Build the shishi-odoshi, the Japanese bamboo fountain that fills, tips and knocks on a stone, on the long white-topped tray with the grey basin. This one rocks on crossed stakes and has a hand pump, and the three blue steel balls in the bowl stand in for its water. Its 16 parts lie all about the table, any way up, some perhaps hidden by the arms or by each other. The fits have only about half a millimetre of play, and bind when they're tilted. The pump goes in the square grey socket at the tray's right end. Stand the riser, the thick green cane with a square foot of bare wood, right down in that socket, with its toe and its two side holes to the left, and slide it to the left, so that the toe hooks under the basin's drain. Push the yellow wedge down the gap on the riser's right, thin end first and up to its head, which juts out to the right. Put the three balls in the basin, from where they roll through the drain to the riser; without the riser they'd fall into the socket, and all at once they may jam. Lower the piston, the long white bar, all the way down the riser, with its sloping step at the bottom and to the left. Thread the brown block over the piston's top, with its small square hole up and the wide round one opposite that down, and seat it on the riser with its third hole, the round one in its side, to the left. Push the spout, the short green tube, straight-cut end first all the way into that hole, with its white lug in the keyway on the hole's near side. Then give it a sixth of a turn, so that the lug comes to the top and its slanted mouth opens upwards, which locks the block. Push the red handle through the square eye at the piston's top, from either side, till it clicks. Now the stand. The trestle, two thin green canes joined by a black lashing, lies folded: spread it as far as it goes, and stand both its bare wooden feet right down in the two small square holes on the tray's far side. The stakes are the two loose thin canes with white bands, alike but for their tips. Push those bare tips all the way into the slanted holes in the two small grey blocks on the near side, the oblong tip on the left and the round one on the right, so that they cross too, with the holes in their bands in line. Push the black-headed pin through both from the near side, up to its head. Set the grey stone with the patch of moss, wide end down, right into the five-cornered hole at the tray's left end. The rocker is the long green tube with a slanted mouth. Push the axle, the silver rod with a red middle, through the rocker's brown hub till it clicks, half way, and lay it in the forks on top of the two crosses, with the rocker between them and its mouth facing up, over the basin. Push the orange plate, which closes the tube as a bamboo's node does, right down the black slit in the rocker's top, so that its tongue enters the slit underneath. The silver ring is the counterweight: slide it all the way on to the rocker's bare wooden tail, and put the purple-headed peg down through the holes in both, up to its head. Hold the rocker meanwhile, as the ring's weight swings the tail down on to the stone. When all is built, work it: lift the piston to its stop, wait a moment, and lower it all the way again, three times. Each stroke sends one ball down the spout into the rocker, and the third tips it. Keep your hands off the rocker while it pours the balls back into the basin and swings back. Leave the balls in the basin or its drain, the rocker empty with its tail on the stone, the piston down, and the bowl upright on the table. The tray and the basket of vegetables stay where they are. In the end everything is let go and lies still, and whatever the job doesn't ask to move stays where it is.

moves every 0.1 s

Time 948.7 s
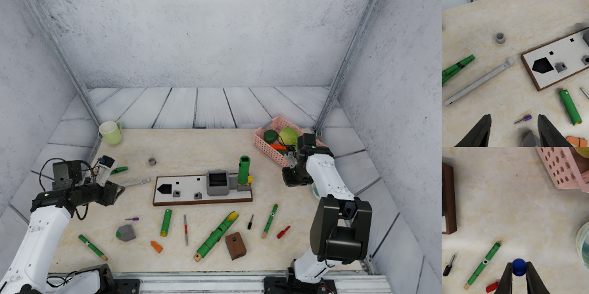C550 R566693364493597525599504515015 L409675353525576560593498464053

R462479494505493504490
R456479492505491504490
R464480494505493504490
R466480493505493505490
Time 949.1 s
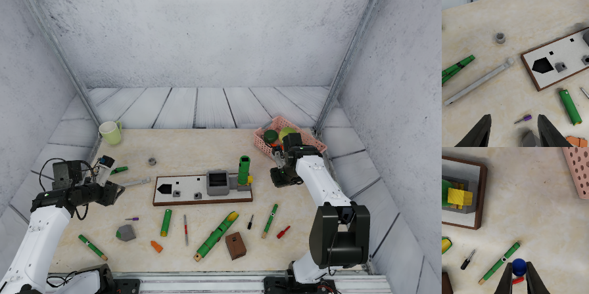C550 R553689363488596526597505526015 L409675353525576560593498464053

R463480493504493505490
R457479492504491505490
R463479493504492505490
R465476495505493506490
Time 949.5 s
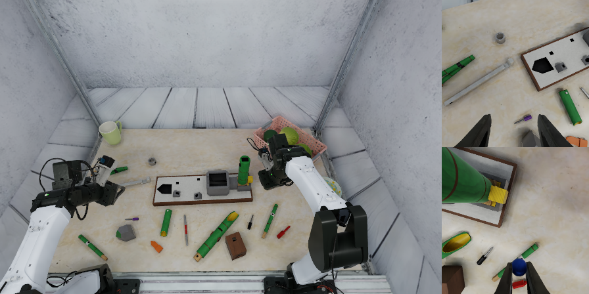C550 R543689360485596524593506535015 L409675353525576560593498464053

R463472497506492506490
R456469497507491506490
R463470499507492506490
R464472498507493507490
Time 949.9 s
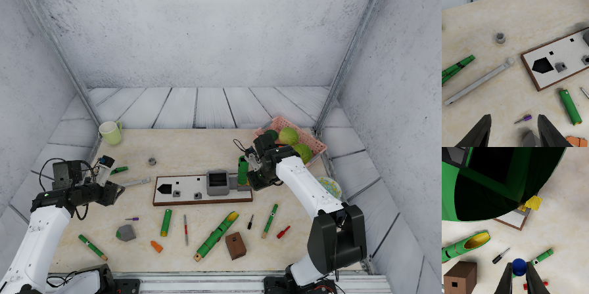C550 R531686358480595523589508545015 L409675353525576560593498464053

R462473497506493507490
R456471496506491507490
R462472498505493507490
R464475499504494507490
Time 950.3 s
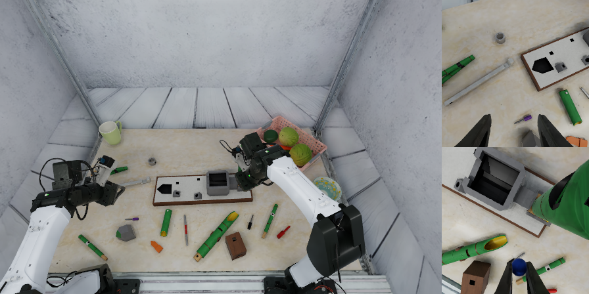C550 R520681356475594524584508553015 L409675353525576560593498464053

R462479498502493507490
R456479496502492507490
R462480497502493507490
R462480499502495506490
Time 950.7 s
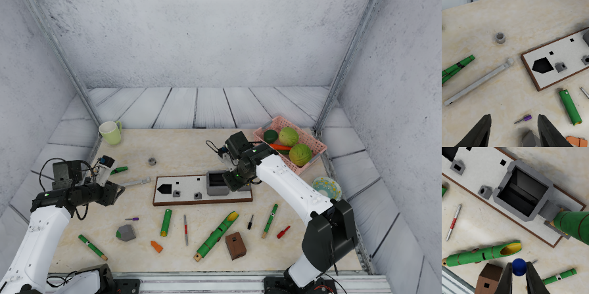C550 R508679355470593522579511561015 L409675353525576560593498464053

R460482502501497505490
R465483503501498505490
R472493510499504502490
R482500517498510499490
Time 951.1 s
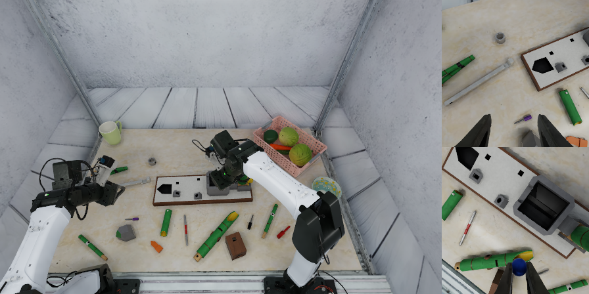C550 R499678355468593520577513563015 L409675353525576560593498464053

R488509528497517495490
R494516533497521493490
R499509524499517494490
R502510523500517494490
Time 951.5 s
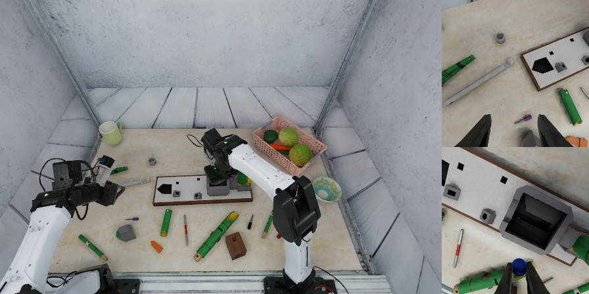C550 R495687364480596518587509548015 L409675353525576560593498464053

R502510524500517494490
R500506523501514496490
R500511520501511497490
R501510515502508498490
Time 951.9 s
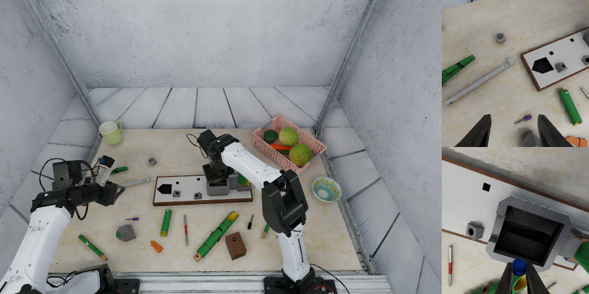C550 R495694369488598517593504538015 L409675353525576560593498464053

R499508515503506500490
R498507515504505500490
R498502513504504501490
R499502511504503501490
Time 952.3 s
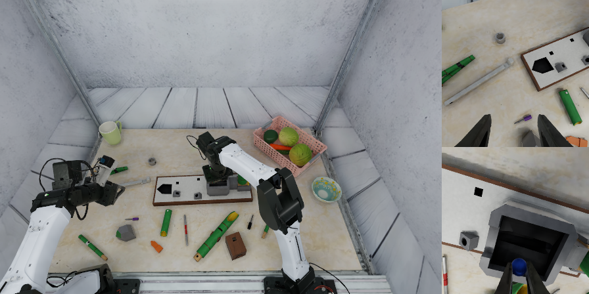C550 R495698371490598518594503535015 L409675353525576560593498464053

R500502509503502501490
R500505508503502501490
R501506508
R501507508
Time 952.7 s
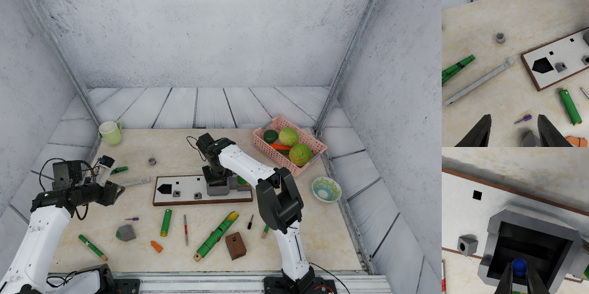C550 R494700371490598519594503534015 L409675353525576560593498464053

R500506509
R501504508
R502501507
R502499506
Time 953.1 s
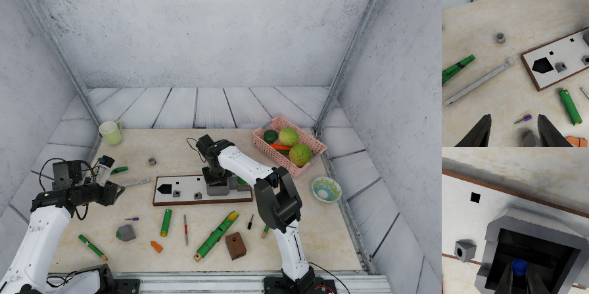C550 R494702372490598519594503534015 L409675353525576560593498464053

R502498506
R502497506
R503497505
R502497504
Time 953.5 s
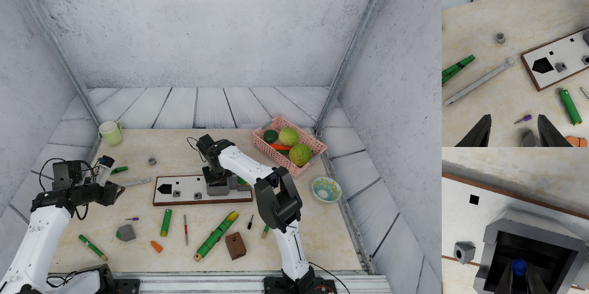C550 R494702373490598520594503534015 L409675353525576560593498464053

R501498503
R500498502
R500498501
R500498501
hold
hold
hold
R499498500
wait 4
R499498500500500500514
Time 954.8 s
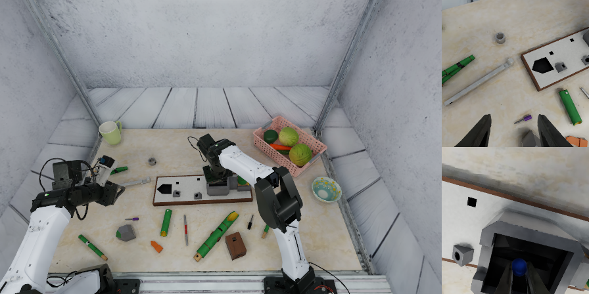C550 R495702373490597520594503533015 L409675353525576560593498464053

R499498500500500500512
R499498500500500500511
R499498501
hold
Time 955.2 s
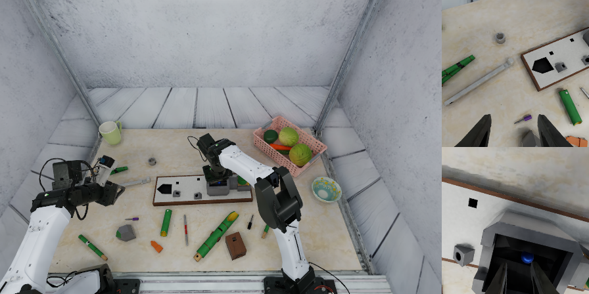C550 R494702374490597521594503533026 L409675353525576560593498464053

hold
hold
hold
hold
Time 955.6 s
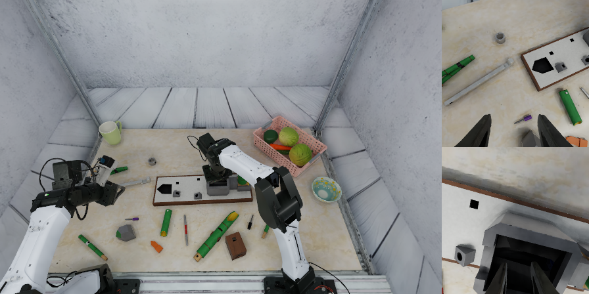C550 R494701374490597521594503533026 L409675353525576560593498464053

hold
hold
hold
R501490496 L498504504498503503480
R502478493 L496509508497506506480
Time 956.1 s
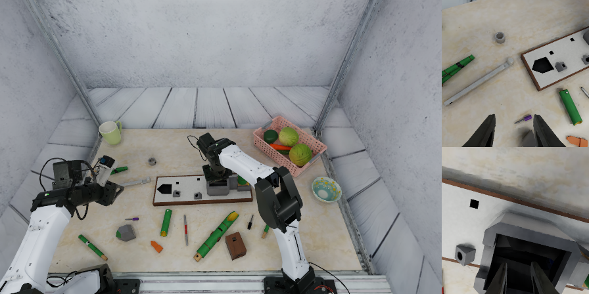C550 R494701374490597521594503533026 L409676354525577559593499463038

R505466488502498500500 L494514512495509510489
R508457483504496501500 L493515514494510513500
R510456481505495501500 L493512513496510512500
R512453477508493502500 L493512512496511512500
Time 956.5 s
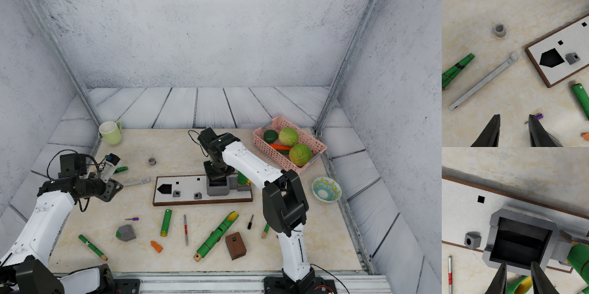C550 R496690372488596525594503533026 L407681358522582552590504456033

R514457473508490501500 L494514511495512513500
R515463470508489500500 L494515512494513513500
R516463471510488500500 L494516512493514513500
R518464472511488500500 L494516511492514513500
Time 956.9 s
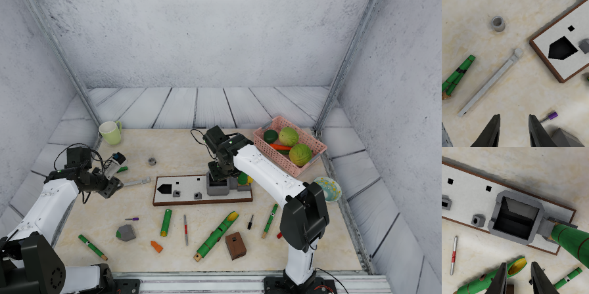C550 R501678363485594531591501540026 L404686363518587545583511446033

R518467474511488500500 L495516509493514512500
R524472478510489501500 L495517509492515512500
R530478479509490502500 L494519509491516512500
R528486483507492502500 L496516508491515511500
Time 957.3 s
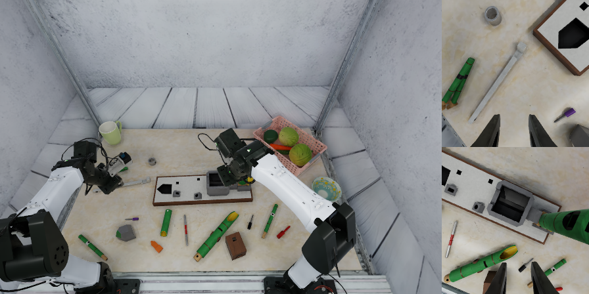C550 R509669356482591538588498547026 L402691368514592537574515435033

R532492488506494504500 L496516507491515510500
R533497491505495505500 L497516506491515510500
R535502492503496505500 L496517506491515509500
R535502492504497506500 L496519505490515509500
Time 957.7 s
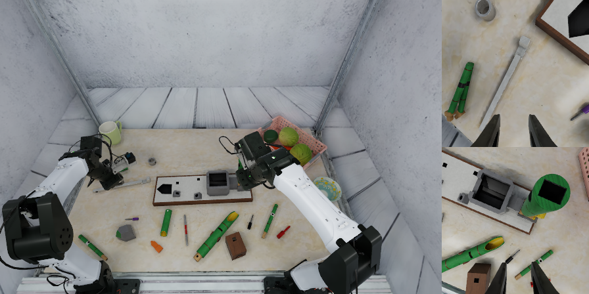C550 R523669354480589541589499546026 L400695372510595529564516425033

R533502492505497507500 L496518504489515509500
R533503491505498508500 L497518505489515509500
R533502492507498507500 L497518505489516508500
R533502493508499507500 L497519503488516508500
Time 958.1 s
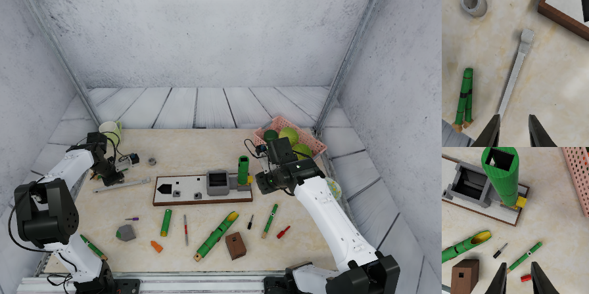C550 R536670351479587544591501541026 L399699376506597522553516417033

R532503494508499506500 L497519502488516507500
R532502494509500506500 L497518502487516507500
R532502495510500505500 L498518500487516507500
R532503495510501505500 L498517500487516506500
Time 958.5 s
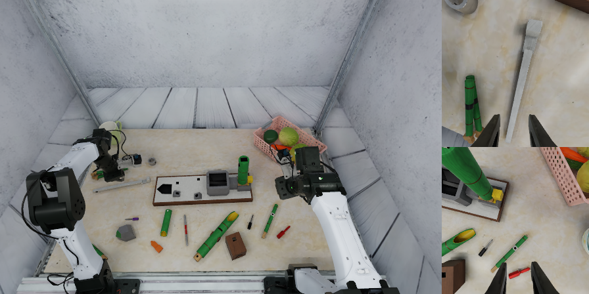C550 R552672349481583552595503531026 L396704381501599514539512409033

R530503496511501504500 L499516497487514505500
R526502497511500503500 L500514495488512504500
R520502498510499502500 L501512492489510504500
R515500500510498501500 L502511491490509503500
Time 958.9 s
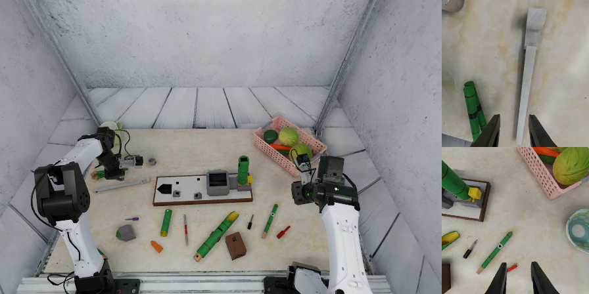C550 R564673347484580558598503522026 L395707384498600508529509405033

R506499501508496501500 L503509490491507502500
R504499501508496501500 L503508490492505501500
R503499501507496501500 L504507489493503501500
R505500501507497501500 L504506489494503500500
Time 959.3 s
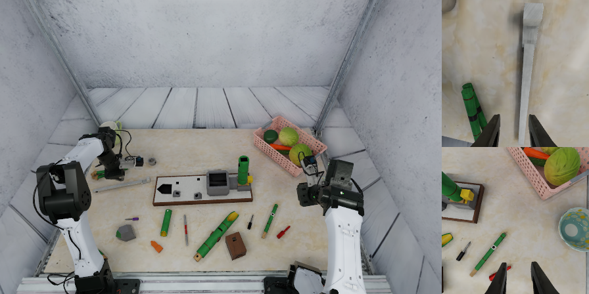C550 R568673346485578561598503520026 L395708384497600507526507404033

R503500501507497500500 L504506490494502500500
R502500501507497500500 L505506490494502500500
R502500501507497500500 L504506491494502500500
R503500501506497500500 L503504493496501500500
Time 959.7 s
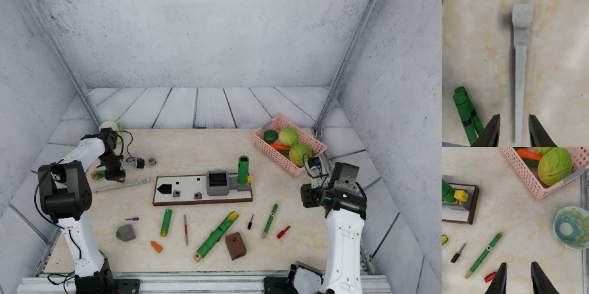C550 R571674346487576563598502517026 L396709382497600503525503403033

R501500502506497501500 L501502496
R498500502505496501500
R495500502505495501500
R494499502505495500500
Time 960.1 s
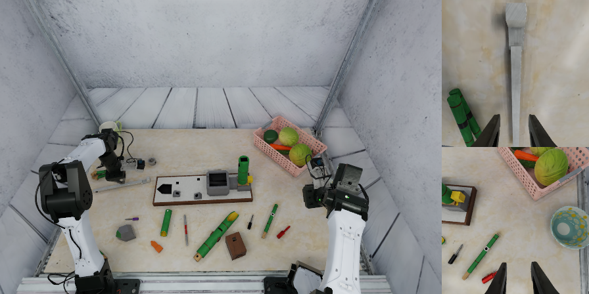C550 R573674346488576564599502517026 L396710381497600501524502403033

R494500502504495500500
R494500502504496501500
R495499501503496501500
R497498501503497500500
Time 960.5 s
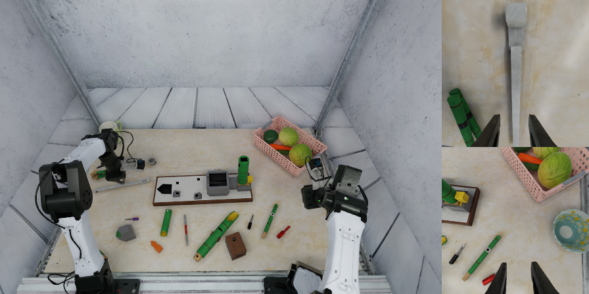C550 R572674346485574566598502520026 L396710381497600501524502403033

R499498501
hold
hold
hold
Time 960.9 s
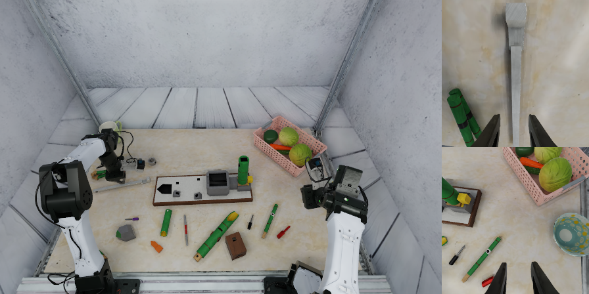C550 R571673346484573567598501522026 L396710381497600501524502403033

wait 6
L500508500499500500500
L500515500498499501500
L501516500
L501521499
L501523499
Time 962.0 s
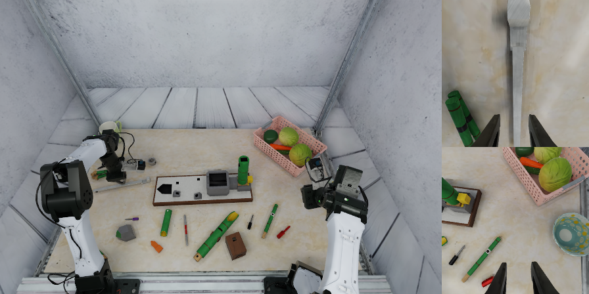C550 R571673346484573567598501522026 L396712381497600502524502403033

L501523499
L500521500
L500519500
L501516500
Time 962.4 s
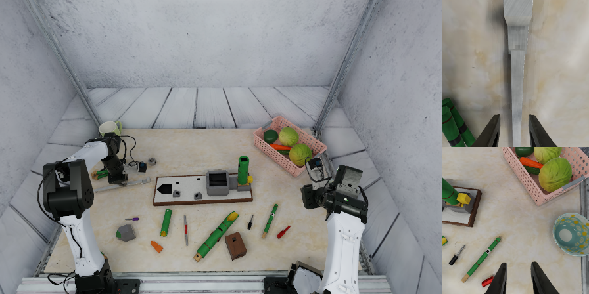C550 R571673346484573567598501522026 L396716381497600501524502403033

L501516499
L501517499
L501518498
L501516498497499500500
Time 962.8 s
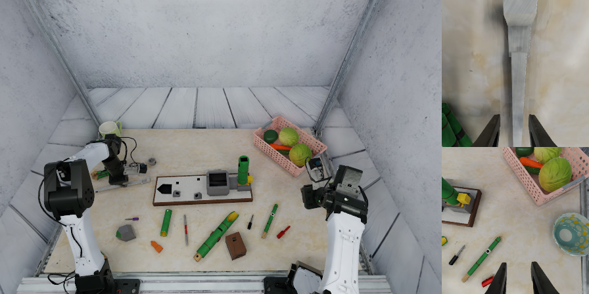C550 R571673346484573567598501522026 L396718382497600502524502403033

L501513498497499500500
L501510498
L501509498
L501508498
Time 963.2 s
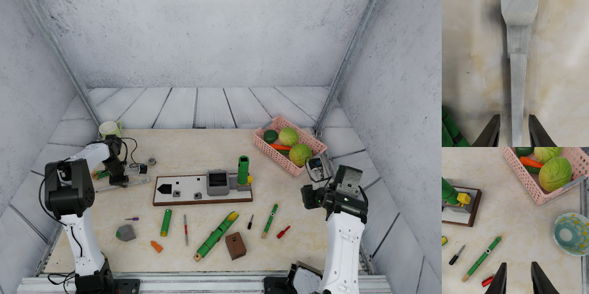C550 R571673346484573567598501521026 L396719382497600501525502403033

L501509498
L501507499
L501505499
hold
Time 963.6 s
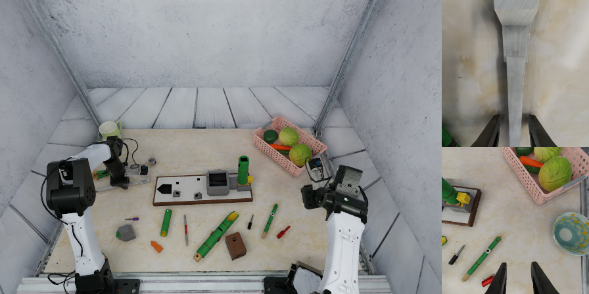C550 R571673346485573567598501521026 L396721381497600499525500403033

hold
hold
L500500500500500500468
L500500501500500500468
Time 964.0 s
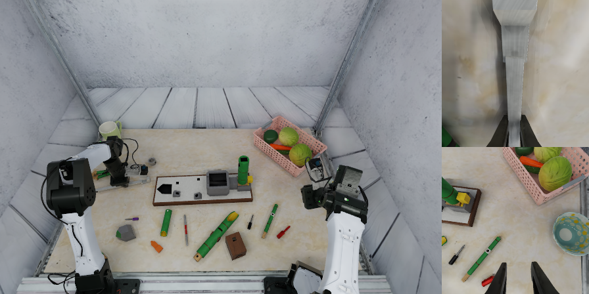C550 R571674346485573567598501521026 L396721381496600499525500403012

L500500501500500500488
L500500501500500500490
L500500501500500500489
L500500501500500500489
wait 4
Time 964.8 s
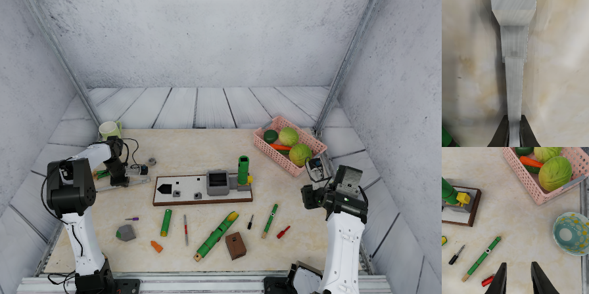C550 R571674346485573567598501521026 L396721381496600499525500403012

R490499501499496502507 L500491500
R480497502499491503507 L500482500
R466493503498485504500 L503470496503503502490
R455487505499480505500 L505460492505505503490
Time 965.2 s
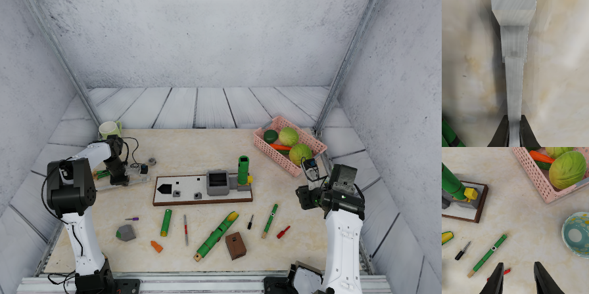C550 R566675346478575562596504528032 L396719381496600499525500403012

R465484505501484505500 L505463491505505503490
R464482505501483505500 L506457486509509505490
R460482504501481506500 L507457482511512507490
R463483504501482505500 L506465482510511507490
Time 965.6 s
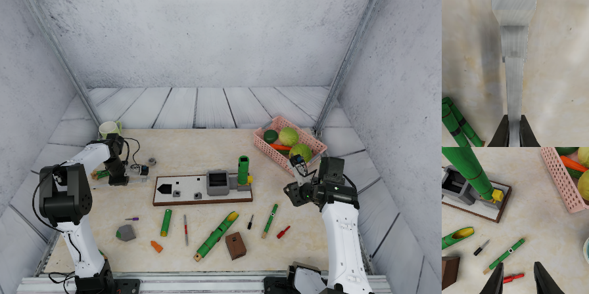C550 R557674347467576556591509541032 L399712377493600503519504402012

R460482504501481506500 L507462486513513508490
R457482504500480506500 L507462488516515509490
R462483504501482506500 L505467489514513508490
R460482503500481506500 L507464489516514509490
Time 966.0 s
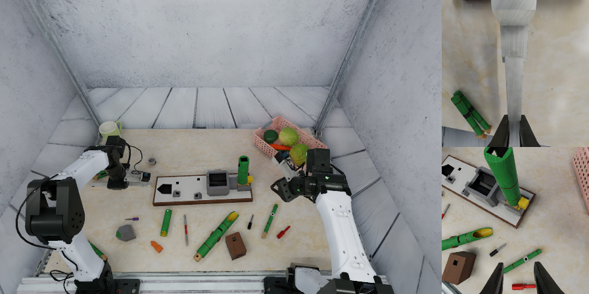C550 R545671349454576546581514557032 L403703371487598515504515401012

R457482502500481507500 L507462490517514510490
R461482502500482506500 L505468489515512509490
R458482502500481507500 L506465489516513509490
R457481501499481507500 L506464490517513509490
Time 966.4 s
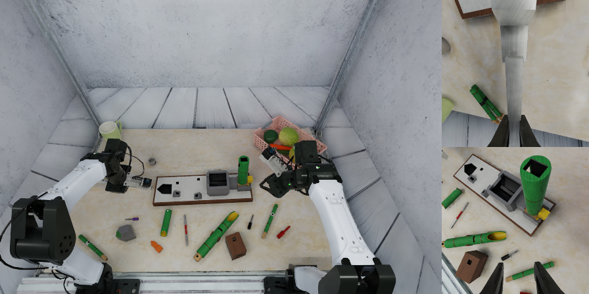C550 R536669350445575537571519568032 L406697367483595526492525403012

R459482501499482507500 L505469490515512508490
R457482501499482507500 L508467490515513509490
R456482500498481507500 L509468490516513509490
R457482500498482507500 L510472490515513509490
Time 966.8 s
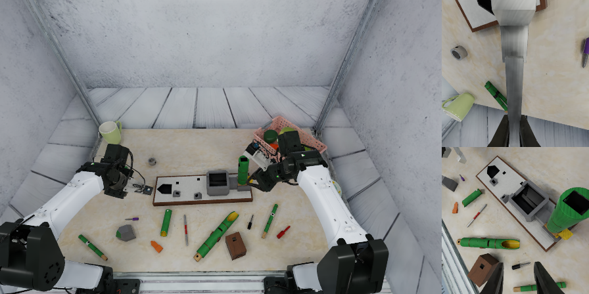C550 R522667352436574522556525579032 L411690361481590540475535410012

R455482500497482508500 L514475491514513508490
R454482498496482508500 L518478493514513509490
R453482498496482508500 L520481494513513508490
R452482497496482508500 L524484494513513508490
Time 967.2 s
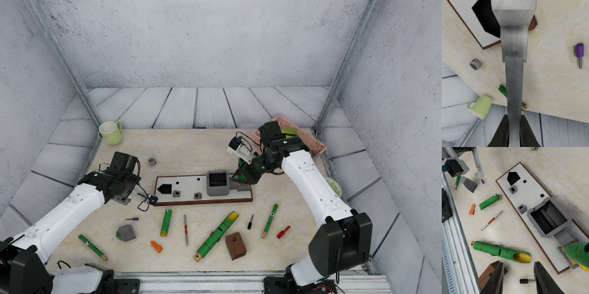C550 R509664354431572508542530586032 L419687357482585549458539418012

R452482496495482508500 L525484496513513508490
R452481496494482508500 L528486497513513508490
R451482496494483508500 L529486497514513507490
R452483495493483508500 L530486498515513507490
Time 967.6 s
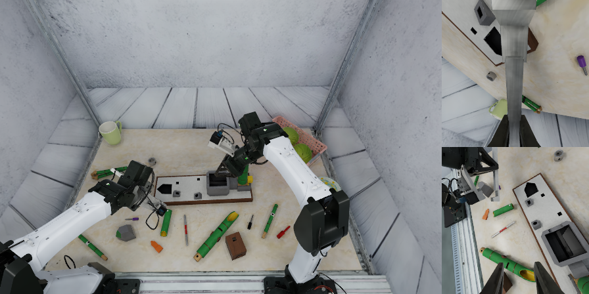C550 R497661356428569496528535589032 L429687354484581556443539427012

R454484493493484507500 L529485498515512506490
R459485493493486507500 L532484498516512505490
R464486491492487506500 L534484498517511505490
R470487490493489505500 L532485499516511504490
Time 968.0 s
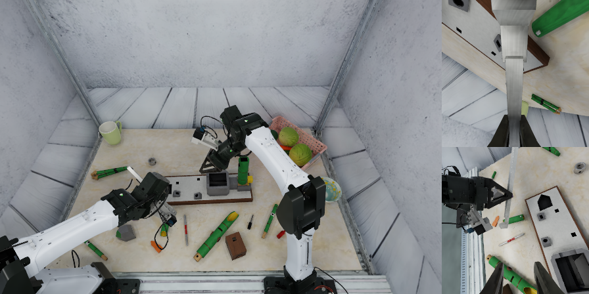C550 R484659357426566484515540590032 L441687350489576565429540442012

R479489490494492505500 L533486499516510503490
R489492488495494504500 L534487500516509503490
R495493489496496503500 L538488498516509503490
R495493492497496504500 L539488498517508502490
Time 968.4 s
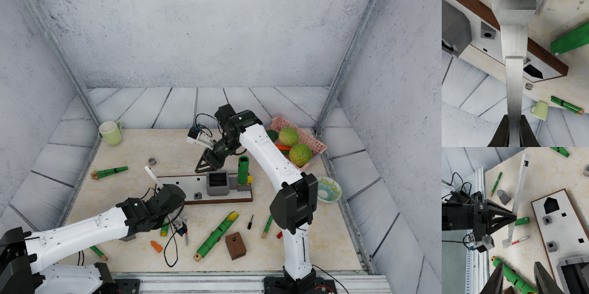C550 R480658356426564478511543590032 L456687346497568573418540459012

R494493493498497504500 L539487499518507501490
R494494494498497504500 L539485499518506500490
R494495495499497503500 L526484502515503499490
R495497496499498502500 L526482502515502498490
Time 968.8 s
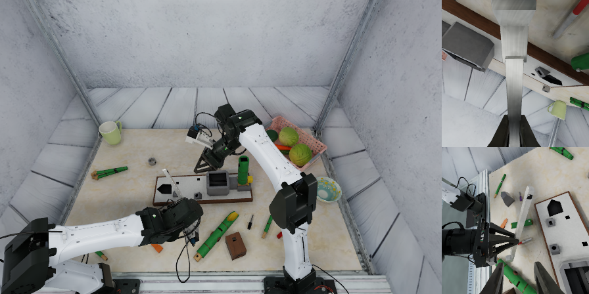C550 R479656355425562476508544589032 L468689343502561579413540472012

R497499497 L527479503515501497490
L531479502515502496490
L531478502514501495490
L520475505513499494490
